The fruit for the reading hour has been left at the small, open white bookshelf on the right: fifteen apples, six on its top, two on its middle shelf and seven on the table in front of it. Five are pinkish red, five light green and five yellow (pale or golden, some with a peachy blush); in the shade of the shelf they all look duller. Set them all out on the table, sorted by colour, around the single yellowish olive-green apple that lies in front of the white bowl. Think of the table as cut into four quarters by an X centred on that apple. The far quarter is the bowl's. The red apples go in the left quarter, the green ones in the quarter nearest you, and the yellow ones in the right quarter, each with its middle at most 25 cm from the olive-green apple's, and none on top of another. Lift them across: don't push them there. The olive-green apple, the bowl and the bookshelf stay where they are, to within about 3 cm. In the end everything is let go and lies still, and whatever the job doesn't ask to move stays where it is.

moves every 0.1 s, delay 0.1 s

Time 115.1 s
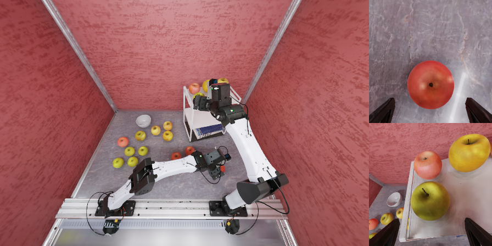C550 R527605376472547584595524518090 L556686314554582519533500406090

R492494527506500502500 L518529505
R493492522506500502500 L516523505
R494489517506500501500 L512517504
R495491514505500501500 L511513503
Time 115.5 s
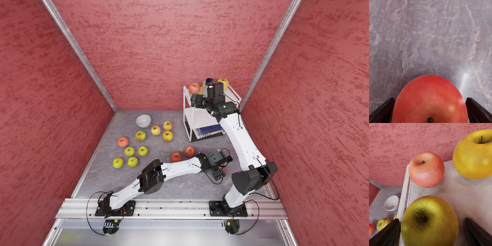C550 R525608385472546584595525518090 L561695316553583518533500406090

R496491509504500501460 L507509502502500500460
R498491506504500501460 L504508501502500500460
R501493504503501500460 L501506500501500501460
R501493504503501500460 L500506500501500501460
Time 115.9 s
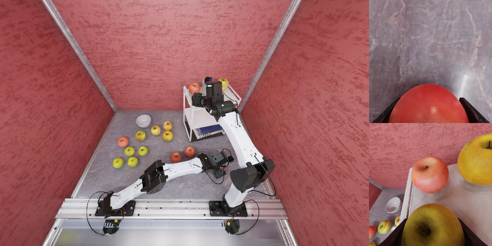C550 R523608387470545584595526520063 L564696316554582518533500405072

R501493504503501500460 L500506500501500501460
R501493504503501500460 L500506500
R503480497503501500490 L498485500
R505468489503501500490 L497462499
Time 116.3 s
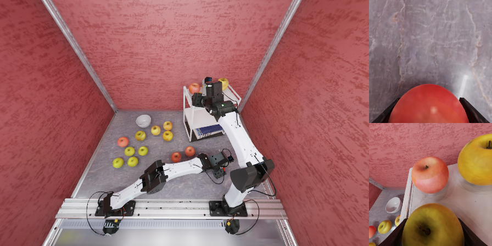C550 R523608387470545584595526520063 L563696316554582518533500405072

R509461478503501500490 L495449499
R512459469504501500490 L495445499
R511469472503501500490 L492463498
R512470469504501500490 L489470497
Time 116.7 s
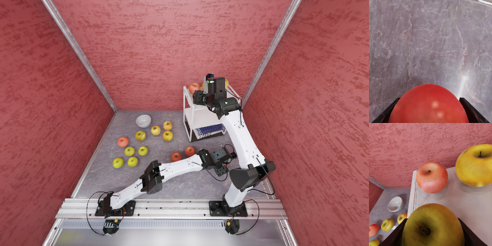C550 R524603383471547583595526519063 L564682316555581519532500405072

R511466470505501501490 L490475497
R511466471506501501490 L491477497
R510467474506501501490 L494481498
R509470479507501501490 L493492498500500503490
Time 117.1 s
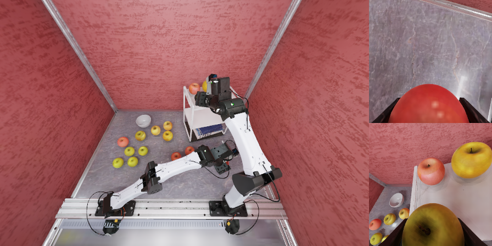C550 R526600377471548583595525519063 L563671316556581519532500405072

R508472481507501501490 L493500498500500504490
R507473483507501501490 L493504498499500505490
R507475483506501501490 L496500499500500503490
R507476483506501501490 L498496500
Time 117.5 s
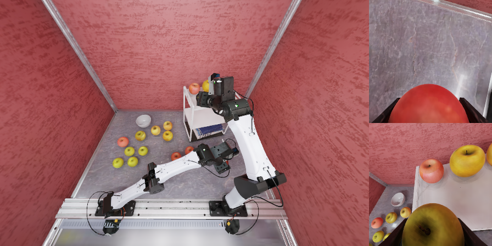C550 R528597373471547583595526519063 L561669315555582519532500405072

R507477483506501501490 L499494500
R507476483506501501490 L500493500
R506477486506501501490 L501494500
R505480489505501501490 L501493501
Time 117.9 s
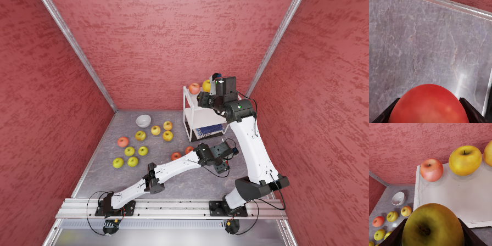C550 R528595371471547583595526519063 L560669315554582518532500405072

R505481491505501501490 L502493501
R504480492506501501490 L502493501
R504479493507501501490 L502493501
R504478493507501501490 L502494501
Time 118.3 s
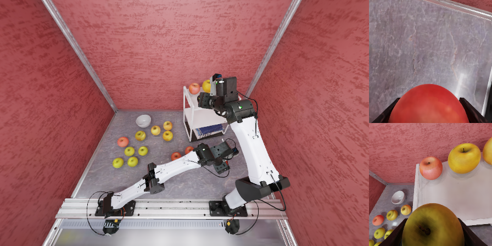C550 R529596370471548583595525518063 L560669315554582518532500405072

R504478493507501501490 L502495501
R504478493507501501490 L501495502
R504478493507501501490 L501495502
R504478493507501501490 L501495501
R504479493507501501490 L501496501
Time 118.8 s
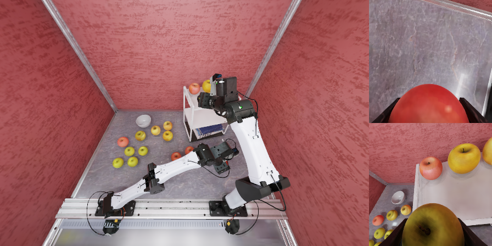C550 R529596370471548583595525518063 L560668315554582519532501405072

R503481495506500501490 L501496501
R501487498504500501490 L501496501
R500494501 L501496501
R499499502 L501496501
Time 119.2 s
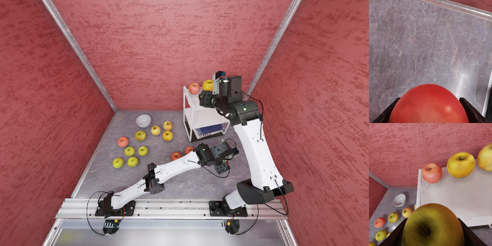C550 R530591368471544585595526519063 L560668315554582519532501405072

R499500502 L501496501
R499500503 L501496501
R499500503 L501497501
R499500503 L501497500
R499500502 L501497501
R499500502 L500497500
R499500502 L500497501
R499500503 L500497500
R499500502 L500497500
R499500502 L500497500
R499500503 L492497504500498500490
R499500503 L484496507500496500490
R499500503 L472495513500494500490
R499500503 L464491517500491498490
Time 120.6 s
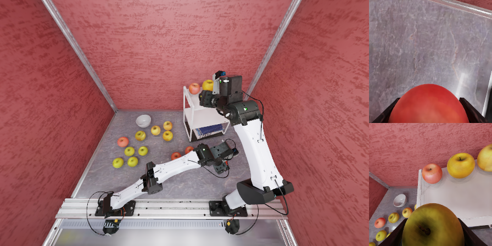C550 R530590368471544585595526519063 L557670314551584518533501405072

R499500502 L471481528503489492490
R499500502 L470488532503487493490
R499501502 L468499528501487497490
R499501502 L465507524499488499490
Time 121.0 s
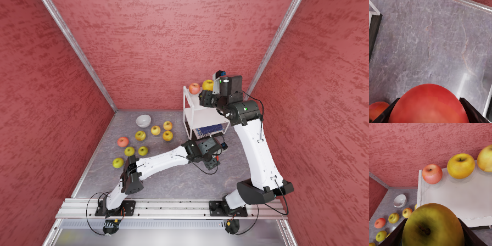C550 R530590368471543585595526519063 L545663320552582525541502409072

R499501502 L463509522499488499490
R499502502 L461509521499488500490
R499501502 L461506523499488499490
R499502502 L462505523499488499490
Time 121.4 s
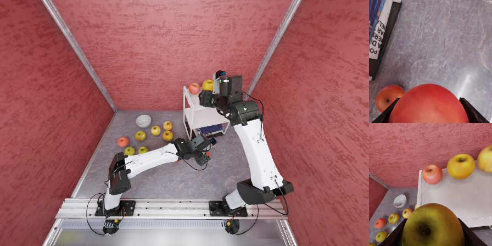C550 R530590368471543586595526519063 L532664326549582530550502413072

R499502502 L461509522499488500490
R499502502 L460511521499488500490
R499502502 L459512521499488501490
R499502502 L460512520498488501490
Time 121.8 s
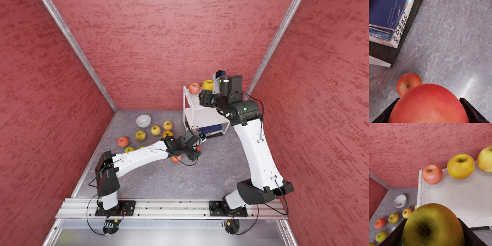C550 R530590368471543586595526519063 L520663333547581536559502419072

R499502502 L459511521498488501490
R499502502 L458512520498488501490
R499502502 L458512519498488501490
R499502502 L458512519498488501490
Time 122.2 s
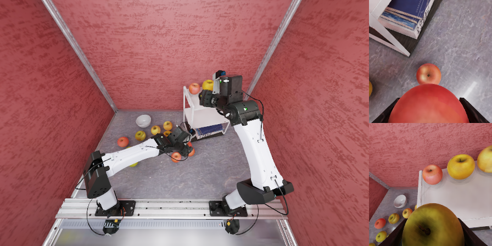C550 R530590368471543586595526519063 L507663339543580541567501426072

R499502501 L458513519498488501490
R499502501 L458513518498489501490
R495505497500498499490 L458514518498489501490
R490507493500497499490 L459514517498489501490
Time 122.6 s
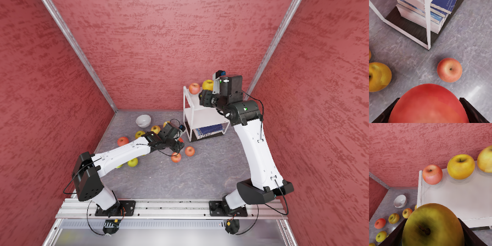C550 R530590368471543586595526519063 L494663345539580546575501434072

R483513485500494498490 L459514517497490501490
R476515478500492498490 L459514516497490501490
R471515473501490498490 L458514516497490501490
R470514474502490498490 L459515514497491501490
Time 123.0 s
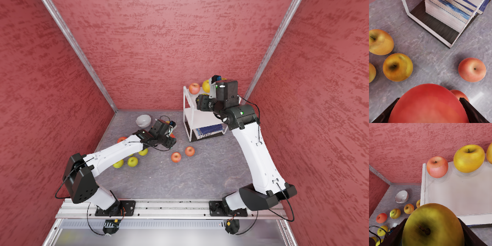C550 R525595364467545583594525524063 L480663352533580551583501444072

R470516476503490498490 L459515513497492502490
R470519478502490498490 L460515513497492501490
R470521480502491498490 L460515513496492501490
R470521481503491498490 L460515513496492501490
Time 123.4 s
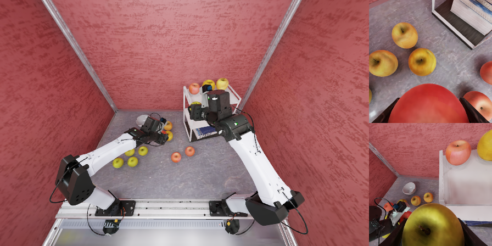C550 R515601356459545579591524534063 L467663358527579555589502454072

R470523481503491498490 L460515513496492501490
R471523481503491498490 L460516511496493501490
R471522483503491498490 L461516511496493500490
R471522483503491498490 L461516511496493500490
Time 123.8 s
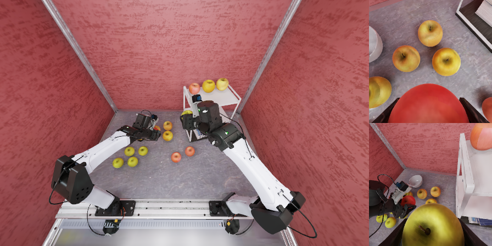C550 R505609350451546575587522543063 L453663364520579557593502464072

R470523484503491499490 L461515512496493500490
R470525484503491499490 L462516512496493500490
R470525485504492499490 L462516512496493500490
R470524486504492499490 L463516514496493500490
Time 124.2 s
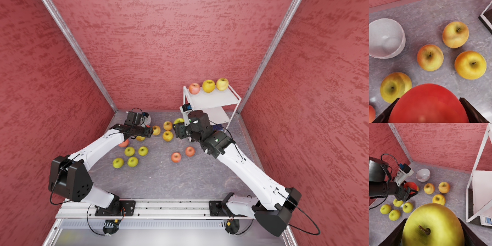C550 R496618344445546569583521552063 L439663369514579559596502474072

R470524486504492499490 L463517515495493499490
R470524487504492499490 L464517517495493499490
R469528488503492499490 L464518518495493499490
R467532488502492498490 L464520517495493499490
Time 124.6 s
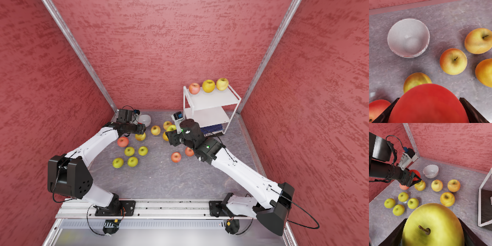C550 R486625340439545565578520559063 L426663373508579561599502484072

R466535489502492498490 L464521517494493499490
R466536489502492498490 L463520517494493499490
R467536489502491498490 L463521518494493498490
R467535490502492498490 L463522516494493498490
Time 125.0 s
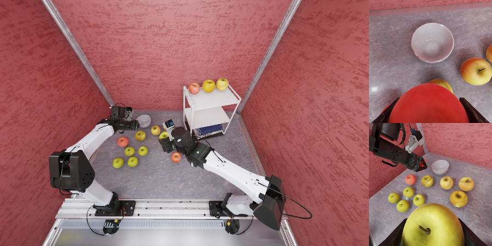C550 R476635336434545560573518566063 L413662380502578562600503494072

R468535489502491498490 L464524515493493498490
R467535488502491498490 L464526514493493498490
R468536487502491498490 L464527514493493498490
R468537486502491499490 L464528514493492497490
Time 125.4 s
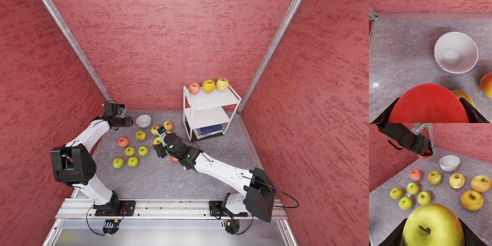C550 R466645333430546555568517572063 L400662386495578563600503504072

R469539486502491499490 L464529515493492497490
R470539486502491499490 L464530515493492497490
R470539486502491499490 L464533514493492497490
R471538486502491499490 L463535513492491496490
